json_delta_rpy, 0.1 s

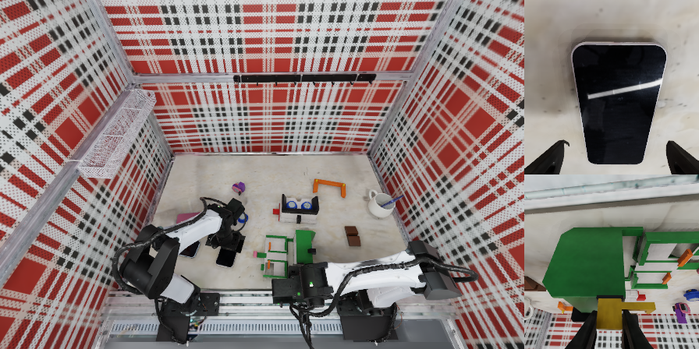R 81 -81 122, 50 -5 -86, 8 100 -1, 20. L 193 193 41, -3 2 -100, -22 -98 -2, 92. Camera -122 51 885, 63 0 -77, 0 -100 0

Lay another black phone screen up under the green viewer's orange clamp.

{"right": {"grip": 0.07}, "left": {"position": {"x": 0.0, "y": -0.3, "z": -4.3}, "rotation": {"roll": 0.2, "pitch": 0.0, "yaw": 0.0}}}
